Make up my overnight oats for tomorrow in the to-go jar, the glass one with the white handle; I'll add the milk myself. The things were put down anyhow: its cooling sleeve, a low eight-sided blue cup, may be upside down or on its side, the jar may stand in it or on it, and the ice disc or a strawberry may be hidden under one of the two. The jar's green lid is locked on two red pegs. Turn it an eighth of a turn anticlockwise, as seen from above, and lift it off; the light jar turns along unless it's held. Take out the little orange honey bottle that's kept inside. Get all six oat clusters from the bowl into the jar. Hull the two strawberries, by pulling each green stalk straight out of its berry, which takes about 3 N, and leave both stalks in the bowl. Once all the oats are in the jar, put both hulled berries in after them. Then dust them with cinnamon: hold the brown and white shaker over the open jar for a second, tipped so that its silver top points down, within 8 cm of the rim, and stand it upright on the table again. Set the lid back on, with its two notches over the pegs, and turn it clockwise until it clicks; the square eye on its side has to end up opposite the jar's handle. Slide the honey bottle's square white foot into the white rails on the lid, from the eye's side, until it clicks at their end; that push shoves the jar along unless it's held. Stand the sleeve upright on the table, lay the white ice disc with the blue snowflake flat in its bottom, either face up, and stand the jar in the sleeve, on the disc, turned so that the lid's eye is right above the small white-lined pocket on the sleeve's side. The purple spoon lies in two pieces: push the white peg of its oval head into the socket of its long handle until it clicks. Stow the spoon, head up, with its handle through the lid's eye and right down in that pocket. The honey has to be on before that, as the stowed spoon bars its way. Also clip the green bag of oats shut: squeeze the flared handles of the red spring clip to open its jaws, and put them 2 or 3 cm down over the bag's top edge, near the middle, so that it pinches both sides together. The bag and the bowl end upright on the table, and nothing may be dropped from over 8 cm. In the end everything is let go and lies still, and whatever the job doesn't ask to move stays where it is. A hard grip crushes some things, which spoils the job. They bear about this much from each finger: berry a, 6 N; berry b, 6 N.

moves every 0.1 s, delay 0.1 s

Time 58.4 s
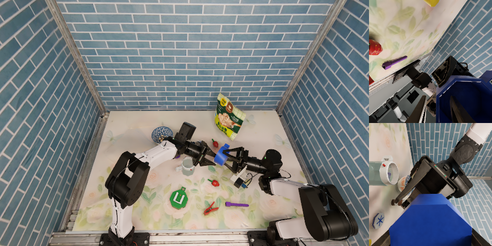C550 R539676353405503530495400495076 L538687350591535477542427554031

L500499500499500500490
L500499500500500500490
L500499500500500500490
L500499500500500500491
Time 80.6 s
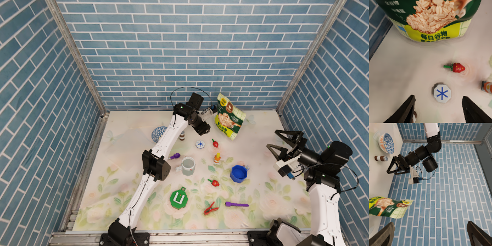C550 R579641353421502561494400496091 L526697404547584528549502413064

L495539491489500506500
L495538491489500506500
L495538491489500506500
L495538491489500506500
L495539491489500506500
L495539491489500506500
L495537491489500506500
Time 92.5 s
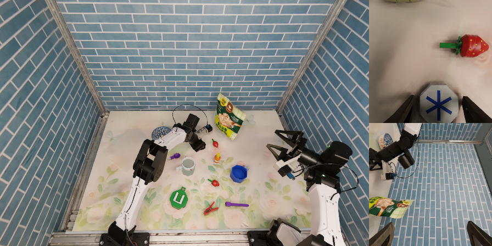C550 R579641353421502561494400496091 L524728399548585523546499411064

L498501501500499500492
L498502499499499501492
L497503499499499501492
L497503499499499501492
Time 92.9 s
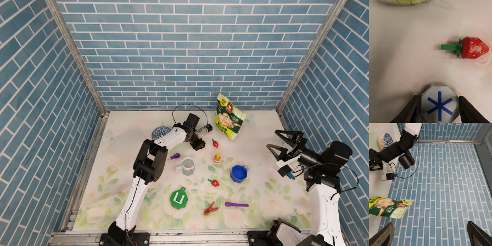C550 R579641353421502561494400496091 L524727400548585524546499411053

L497503499499499501492
L497503499499499501492
L497503499499499501495
L497503499499499501495
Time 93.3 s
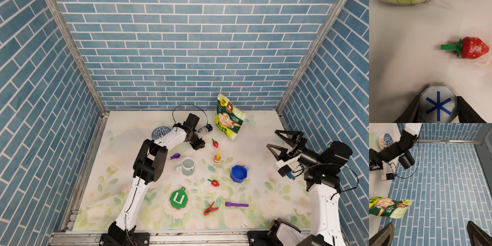C550 R579641353421502561494400496091 L524727400548585524546499411049

L496466497498499501506
L495430495497499502500
L482417484499500501500
L469418474502500499500
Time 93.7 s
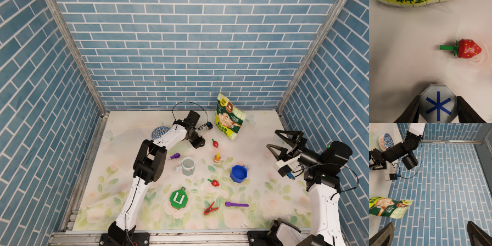C550 R579641353421502561494400496091 L524719400547586523547498412049

L451439449
L445448441
L462452435501501500500
L483452430503501499500
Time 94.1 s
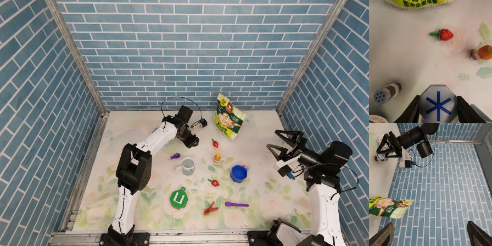C550 R579641353421502561494400496091 L511702385544587522549497413049

L511457426504501499500
L530464423
L545472428502498499500
L549479436501495499500
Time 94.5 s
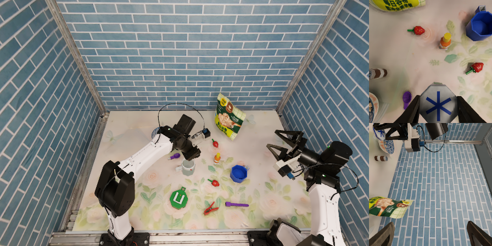C550 R579641353421502561494400496091 L516690361545586523545500411049

L556488448501492499500
L561492458501491498500
L570504477502491496500
L577517492501491496500
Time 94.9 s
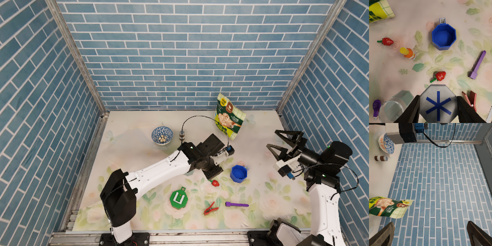C550 R579641353421502561494400496091 L537688341545587522543500410049

L573530518501492497500
L569533537502493497500
L559527549503494495500
L551522552504495495500
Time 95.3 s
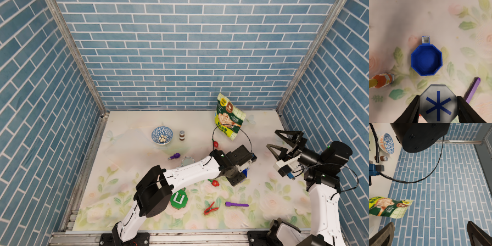C550 R579641353421502561494400496091 L561703343543588522547499412049

L530521536503497495500
L513525521503498497500
L500516507
L502505505502500497500
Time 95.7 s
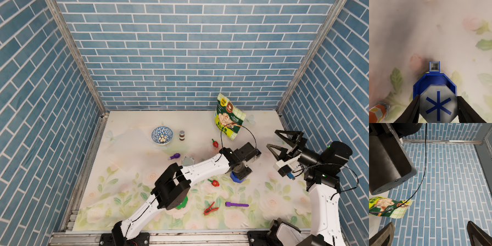C550 R579641353421502561494400496091 L570714352543587524550499413049

L504495507503500496500
L504493506503500496500
L502494505502500497500
L501494504
